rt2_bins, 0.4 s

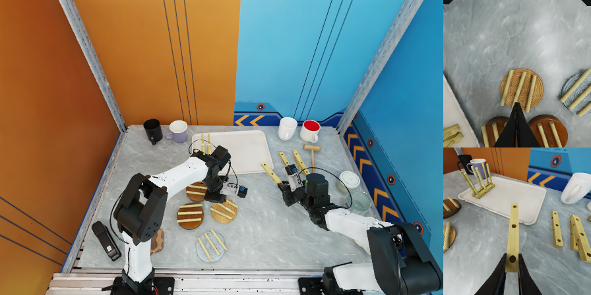R 346 -188 88, 74 42 -52, 49 -87 0, 17. L 288 42 75, -5 -32 -94, -96 29 -4, 0. Camera -129 51 874, 65 0 -76, 0 -100 0

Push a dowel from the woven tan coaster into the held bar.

0 128 128 128 128 128 128 255 117 130 123 158 121 114 178
